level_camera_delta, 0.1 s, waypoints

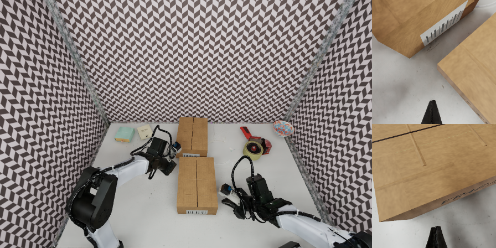R 155 794 300, -67 68 30, 40 -1 92, 0. L -82 785 480, 37 83 42, 73 2 -69, 0. Camera 856, -1 72 70, 100 1 0

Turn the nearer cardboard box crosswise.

R495496496500497501500 L505501498498503500501
